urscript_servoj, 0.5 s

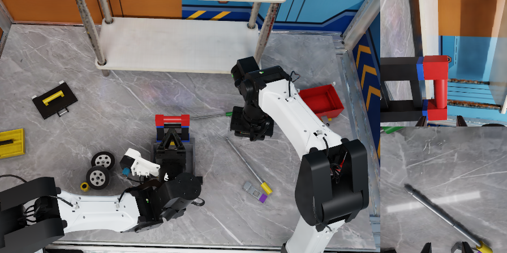R joints 18 106 85 -71 1 28, 321 -202 88, -2 -4 -100, -16 -99 4, 29. L joints -69 103 48 33 -70 -111, 287 -6 149, 99 3 -14, 14 0 99, 28. Camera -43 -40 890, 43 -1 -90, 2 -100 2
servoj([0.3220, 1.8563, 1.4918, -1.2312, 0.0243, 0.4865]) # right
rq_move(178) # right
servoj([-1.2075, 1.8036, 0.8364, 0.5746, -1.2178, -1.9371]) # left
rq_move(182) # left

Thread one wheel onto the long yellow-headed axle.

servoj([0.3130, 1.6735, 1.3678, -1.2801, 0.0045, -0.0047]) # right
rq_move(174) # right
rq_move(180) # left
